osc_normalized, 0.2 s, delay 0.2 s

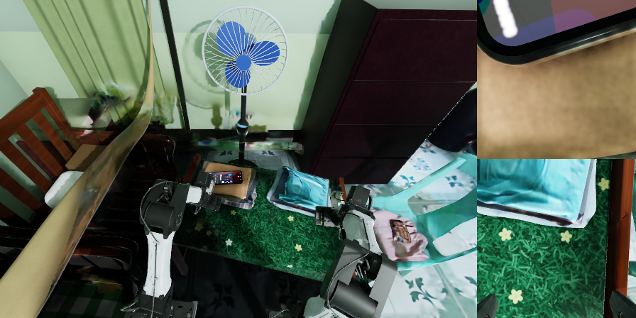R 347 -345 171, 48 0 -88, -1 -100 -1, 95. L 456 158 24, 42 -5 -90, -16 -99 -2, 95. Camera -94 -17 943, 68 4 -74, 9 -100 2

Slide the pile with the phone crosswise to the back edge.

[0.000, 0.000, 0.000, 0.000, 0.000, 0.000, -1.00, 0.000, 0.000, 0.000, 0.001, 0.003, -0.003, -1.00]
